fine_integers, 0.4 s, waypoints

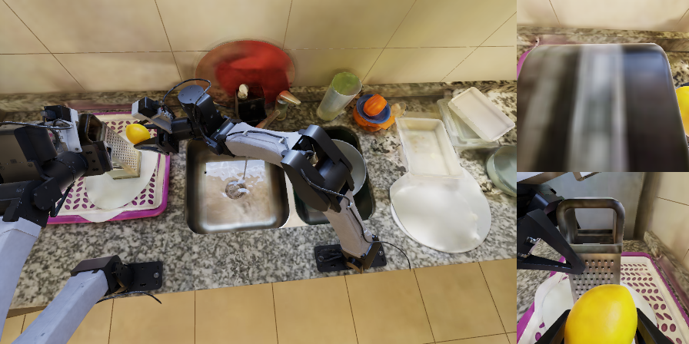R 332 233 162, -4 99 -17, 100 3 -1, 55. L 293 330 172, 70 3 -71, 6 -100 2, 65. Camera 9 -3 707, 35 -9 -93, -9 -99 6
33179,23272,16200,-13110,-13403,-10901,5510,29315,33035,17242,-28989,-939,-11907,6466

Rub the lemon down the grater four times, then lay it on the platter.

33006,23917,15679,-12915,-13350,-10831,1379,27582,32776,14669,-29619,-938,-10491,2434
